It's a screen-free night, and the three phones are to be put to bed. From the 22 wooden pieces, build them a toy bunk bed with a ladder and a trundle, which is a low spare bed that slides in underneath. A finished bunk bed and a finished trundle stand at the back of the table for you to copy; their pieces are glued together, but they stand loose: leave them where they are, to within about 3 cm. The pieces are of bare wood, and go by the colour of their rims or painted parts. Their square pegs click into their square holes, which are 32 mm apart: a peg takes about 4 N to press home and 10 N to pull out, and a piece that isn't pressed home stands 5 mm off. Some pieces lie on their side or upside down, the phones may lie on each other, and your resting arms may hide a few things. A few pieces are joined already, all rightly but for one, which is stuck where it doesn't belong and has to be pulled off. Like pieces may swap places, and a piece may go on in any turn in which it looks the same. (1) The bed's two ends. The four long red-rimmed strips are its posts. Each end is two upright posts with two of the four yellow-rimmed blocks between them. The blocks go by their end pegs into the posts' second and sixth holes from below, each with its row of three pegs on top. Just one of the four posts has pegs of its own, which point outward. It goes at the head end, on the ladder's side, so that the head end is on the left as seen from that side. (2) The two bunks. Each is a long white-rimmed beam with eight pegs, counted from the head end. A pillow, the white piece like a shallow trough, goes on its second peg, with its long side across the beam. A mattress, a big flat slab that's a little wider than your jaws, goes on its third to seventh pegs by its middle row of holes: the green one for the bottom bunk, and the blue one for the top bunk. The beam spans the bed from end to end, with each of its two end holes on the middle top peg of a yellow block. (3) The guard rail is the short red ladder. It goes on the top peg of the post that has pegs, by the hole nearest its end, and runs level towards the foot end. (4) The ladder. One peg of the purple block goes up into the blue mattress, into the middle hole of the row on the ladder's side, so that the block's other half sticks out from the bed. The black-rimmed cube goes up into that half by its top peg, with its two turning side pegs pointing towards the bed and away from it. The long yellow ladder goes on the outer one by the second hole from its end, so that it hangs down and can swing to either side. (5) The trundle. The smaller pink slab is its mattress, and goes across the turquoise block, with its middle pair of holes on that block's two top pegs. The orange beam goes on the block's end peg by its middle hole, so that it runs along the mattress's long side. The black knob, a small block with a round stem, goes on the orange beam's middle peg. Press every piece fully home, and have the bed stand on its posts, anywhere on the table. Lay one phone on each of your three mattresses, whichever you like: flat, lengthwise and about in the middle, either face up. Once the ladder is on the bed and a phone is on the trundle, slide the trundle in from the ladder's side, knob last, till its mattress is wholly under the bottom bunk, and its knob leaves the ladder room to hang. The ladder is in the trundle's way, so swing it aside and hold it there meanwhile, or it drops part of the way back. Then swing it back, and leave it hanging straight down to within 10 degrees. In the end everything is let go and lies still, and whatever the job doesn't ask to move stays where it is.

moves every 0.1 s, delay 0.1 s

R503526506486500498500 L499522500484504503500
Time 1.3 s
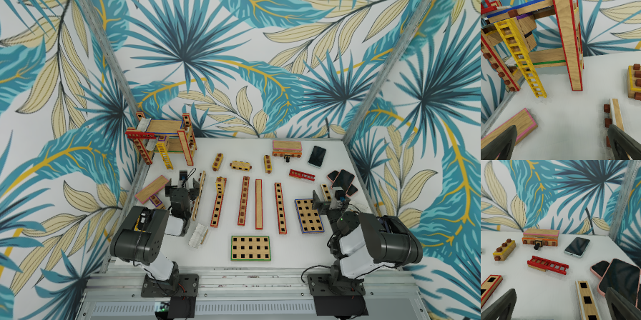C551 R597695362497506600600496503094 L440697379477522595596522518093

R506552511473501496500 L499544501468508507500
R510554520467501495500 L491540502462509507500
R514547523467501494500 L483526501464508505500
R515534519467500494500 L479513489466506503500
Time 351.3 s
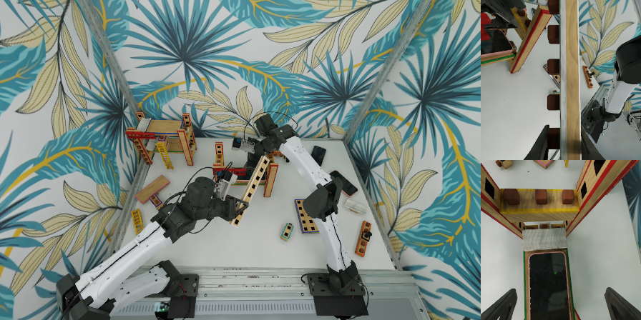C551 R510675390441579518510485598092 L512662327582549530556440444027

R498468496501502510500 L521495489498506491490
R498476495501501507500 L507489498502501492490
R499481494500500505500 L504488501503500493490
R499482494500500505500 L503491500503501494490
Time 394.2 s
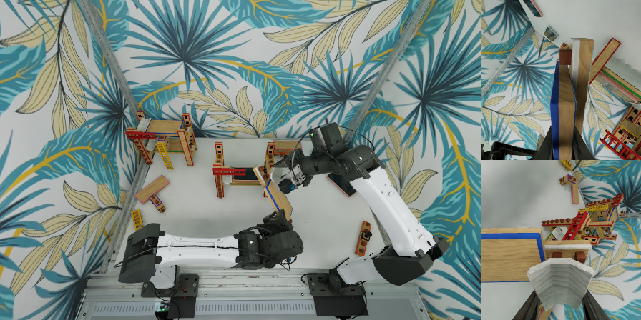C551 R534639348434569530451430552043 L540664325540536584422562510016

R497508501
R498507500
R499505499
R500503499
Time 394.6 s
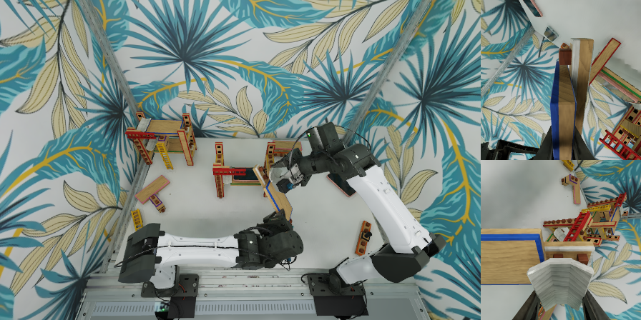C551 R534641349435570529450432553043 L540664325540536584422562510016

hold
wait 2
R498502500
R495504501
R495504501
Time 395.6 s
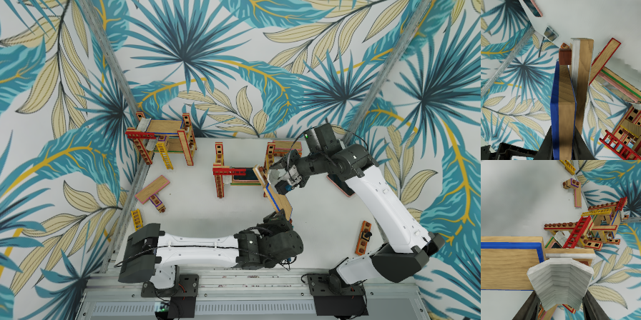C551 R531641347434570527449432552043 L540664325540536584422562510016

R497509506500503500490
R499508506500503499490
R500507506500503499490
R500506505500503499490
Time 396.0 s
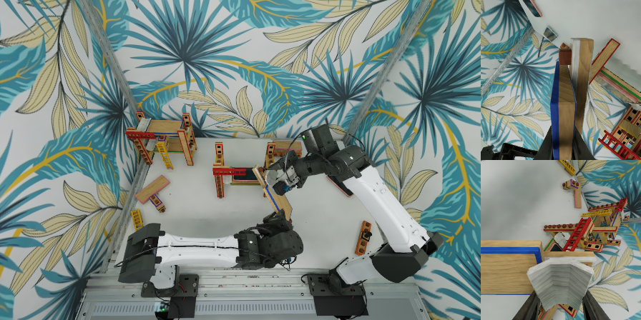C551 R531642348434570527449432552043 L540664325540536584423563510016

R500506505
R500506505
R500506503
R501505502
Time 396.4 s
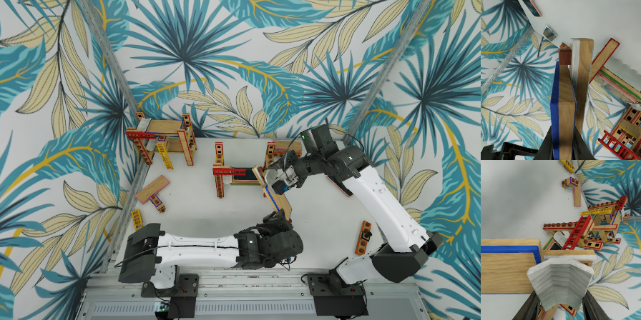C551 R531643349434570528450431553043 L540665325539537584422562509016

R501503500
R501502499 L502498499
R500502499 L502497499
L502498499
R500502499 L502498499
L502498499
L502498499
L502498499
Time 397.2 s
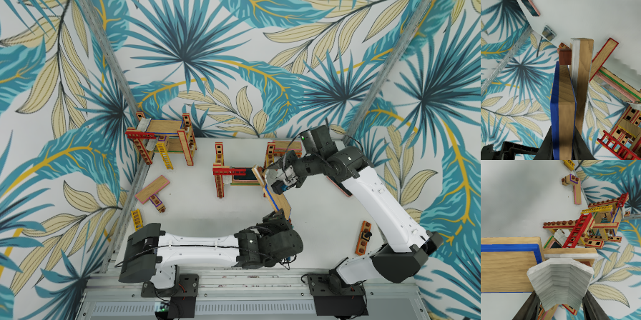C551 R531643349435570529450431553043 L540665326539537585422562509016

L502498499
R500502499 L501498499
R500502499 L501498499
R500506498498500499490 L503494499502501499490
R501510498496500498490 L504490498503501499490
R503513497495500497490 L502488500503500499490
R503515497494500496490 L500487502503499498490
R505518496493500495490 L499485503504498498490
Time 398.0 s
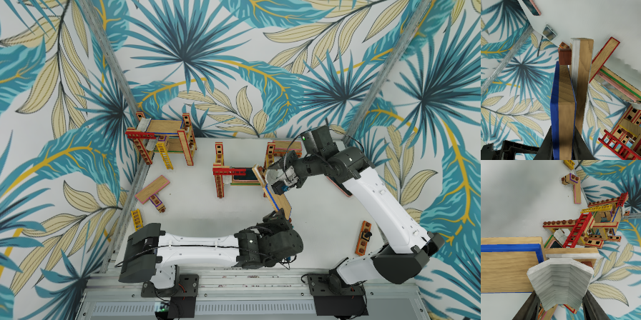C551 R531644349435570529450432553043 L540664325540536584422562511016

R507517497494501494490 L495485505504496497490
R509520496493501493490 L494483506504495496490
R510522496492502492490 L492482507504494496490
R506519497494501494490 L494486505503495496490
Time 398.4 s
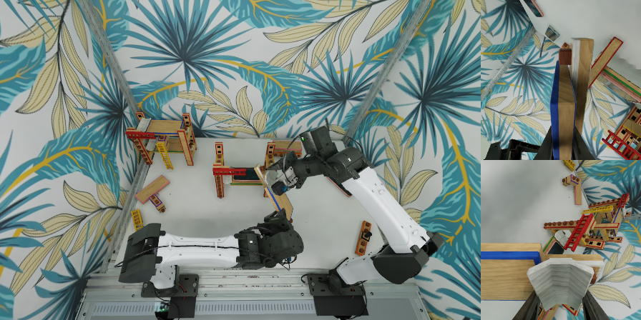C551 R531644349435570529450432553043 L541664325541535584422562512016

R503516498495501495490 L496489503502496497490
R503516498495501495490 L496489503502497497490
R502512499496500496490 L496492502502497498490
R502509500497500497490 L497494502501498499490
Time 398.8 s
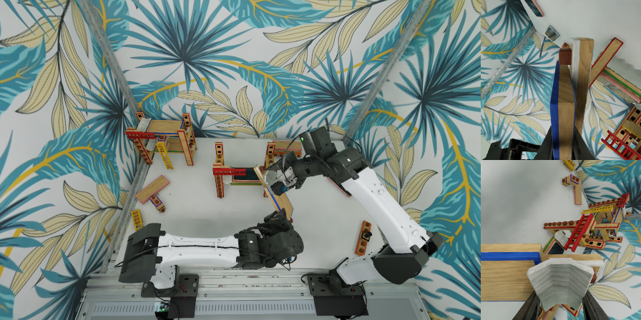C551 R530644349435570529450432553043 L541664325541535584423562511016

R501507501498500498490 L497497501
R500505501499500499490 L497500501500498500490
R499502502500500500490 L497502500499499500490
R499502502 L497503500
R499501502 L497502500
R499501502 L497502500
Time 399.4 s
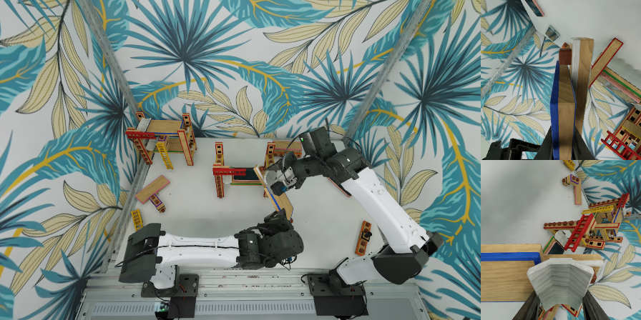C551 R530644349435570529450432554043 L541664325541535584423563511016

R499501502 L497502500
R499501502 L497502500
R499501502 L497502500
R499501502 L497502500
R499501502 L497502500
R499501502 L497502500
R500501502 L498502500
L498502500
L498501500
hold
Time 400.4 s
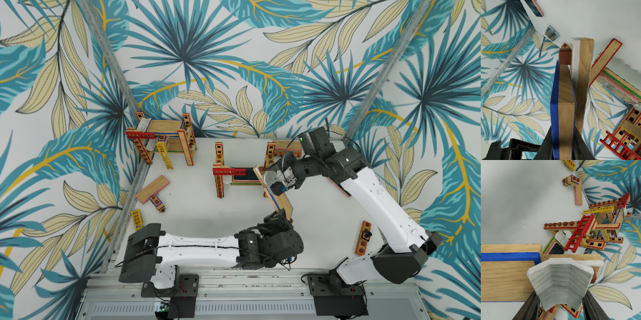C551 R530645349435570528450432554043 L540664325540536584423563510016

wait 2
R498504500499499500490 L503496497501502501490
R496507498497498499490 L507492495501504500490
R494510497496498499490 L510490493502506500490
R495510497496498499490 L510489493502506499490
R494511496495497499490 L512486492502507499490
R493513495495497499490 L514484491503508499490
R492515495494496499490 L516483489503509499490
R491516494493496499490 L518480488503510498490
R490517493493496499490 L520478487504511498490
R490518493492495498490 L521477487504511498490
R490518493492495498490 L521477487504511498490
R490518493492496498490 L521477487504511498490
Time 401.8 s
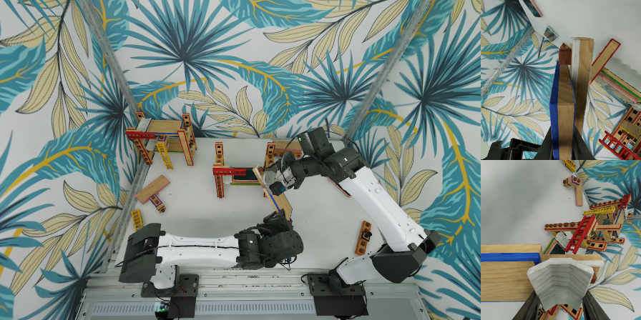C551 R529646349434570527450432554043 L540665325540536584422562510016

R490517493493496499490 L522476487504511497490
R491516493493496498490 L522476487504511497490
R491517493493496498490 L522476487504511497490
R491516493493496498490 L522476487504511497490
R491516493493496498490 L522476487504512497490
R491516493493496498490 L522476487504511497490
R491516493493496498490 L522476487504511497490
R491516493493496498490 L522476487504511497490
R491516493493496498490 L522476487504511497490
R491516493493496499490 L522476487504511497490
R491516493493496499490 L522476487504511497490
R491516493493496498490 L522476487504511497490
R491516493493496498490 L522476487504511497490
R500500500500500500490 L500500500500500500490
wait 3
R502498500 L501498499
R504496500 L501498500
R506494499501500500490 L501497500
R508492499 L501496501
R508491498 L501496501501500500490
R507491497 L501496501
R506492497 L501496501
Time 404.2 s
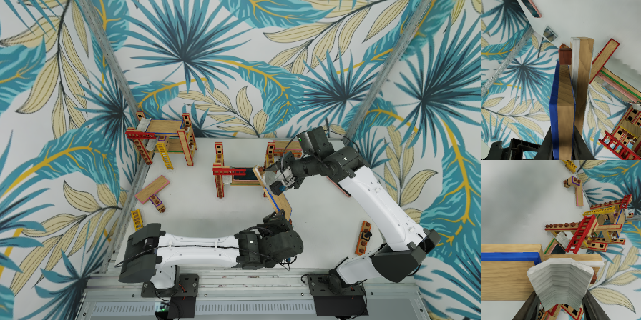C551 R530646349434570527450433555043 L540665325540537584422562510016

R506493497 L501496501
R506493497 L501496501
R506493497 L501496501
R505493497 L500496501
